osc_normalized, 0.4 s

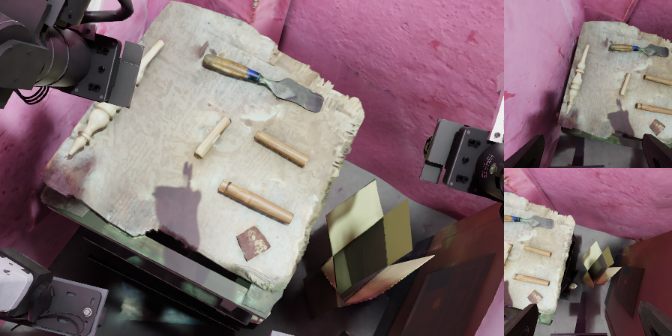R 271 -280 319, 48 1 -88, 0 -100 -1, 92. L 271 178 315, 47 -2 -88, -3 -100 1, 92. Camera 0 -17 866, 33 -3 -94, 22 -97 11

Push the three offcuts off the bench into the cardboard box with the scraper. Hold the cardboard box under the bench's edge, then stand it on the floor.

[-0.067, -0.069, -0.320, 0.044, 0.065, -0.148, -0.80, 0.137, -0.088, -0.163, -0.044, -0.038, -0.282, -0.86]
